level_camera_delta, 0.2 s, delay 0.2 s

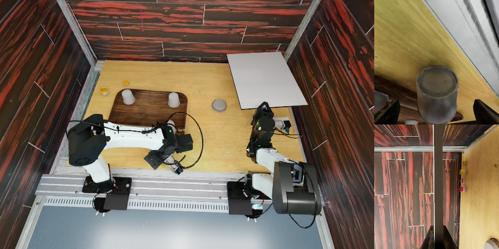R 346 695 506, 35 5 93, 0 100 -5, 9. L -113 829 325, -24 94 22, -67 0 -74, 88. Camera 886, 1 86 50, 100 -1 0

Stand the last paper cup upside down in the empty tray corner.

R500500500500500500491 L502525502502499501501
